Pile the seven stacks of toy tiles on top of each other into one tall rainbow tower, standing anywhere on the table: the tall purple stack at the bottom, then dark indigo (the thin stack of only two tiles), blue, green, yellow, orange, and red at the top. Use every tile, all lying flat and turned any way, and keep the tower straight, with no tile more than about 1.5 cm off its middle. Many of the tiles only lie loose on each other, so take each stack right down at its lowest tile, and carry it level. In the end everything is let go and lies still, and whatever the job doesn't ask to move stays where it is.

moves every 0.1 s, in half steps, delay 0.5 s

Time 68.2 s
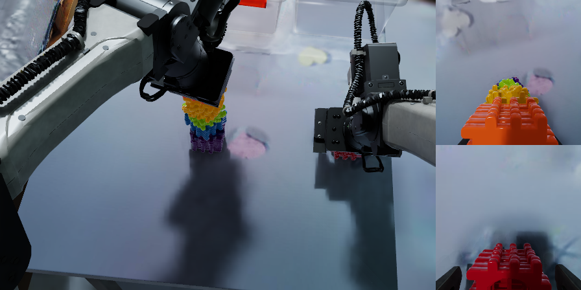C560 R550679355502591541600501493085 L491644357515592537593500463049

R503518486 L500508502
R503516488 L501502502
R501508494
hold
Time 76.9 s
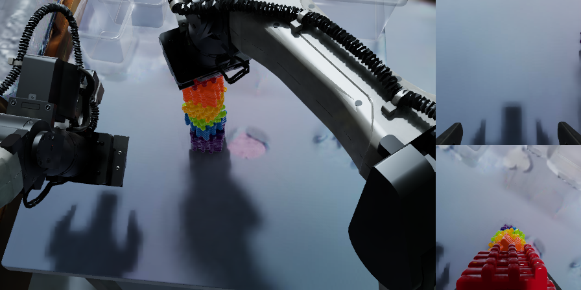C560 R490637360483591538591500541049 L451660336506591541599499486085

hold
hold
R503486495
R504474491
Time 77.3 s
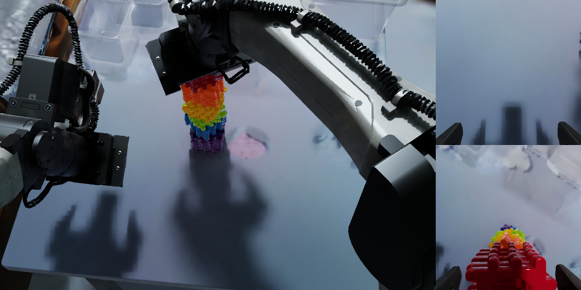C560 R490637360483591538591500541086 L451660336506591541599499486085

R513442470
R521412456
R533400432
R539404415
R538434412
R532460419
R522494442493502494500
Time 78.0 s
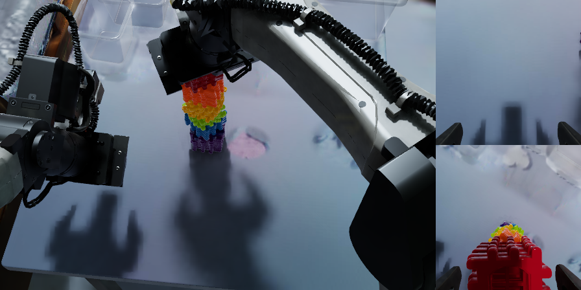C560 R491634358484591537591500541086 L451660336506591541599499486085

R518520459489504493500
R510530476491504494500
R505526487493504494500
R502518492495504495500
